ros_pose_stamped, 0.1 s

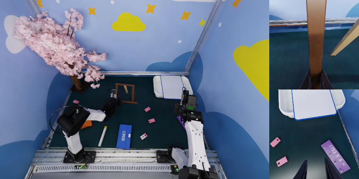R 261 -365 214, 62 -16 -76, -23 -97 2, 30. L 432 90 105, 95 -12 -30, -13 -99 1, 18. Camera -135 -51 894, 63 -1 -78, 0 -100 1
right_pose: {position: {x: 0.2609, y: -0.3646, z: 0.2141}, orientation: {x: 0.933, y: -0.106, z: 0.340, w: 0.049}}
right_gripper: {position: 0.0299}
left_pose: {position: {x: 0.4320, y: 0.0900, z: 0.1054}, orientation: {x: 0.805, y: -0.049, z: 0.590, w: 0.041}}
left_gripper: {position: 0.0183}

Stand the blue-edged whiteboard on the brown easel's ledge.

right_pose: {position: {x: 0.2639, y: -0.3593, z: 0.2116}, orientation: {x: 0.932, y: -0.097, z: 0.348, w: 0.033}}
right_gripper: {position: 0.0304}
left_pose: {position: {x: 0.4342, y: 0.0886, z: 0.0970}, orientation: {x: 0.811, y: -0.048, z: 0.583, w: 0.030}}
left_gripper: {position: 0.0000}
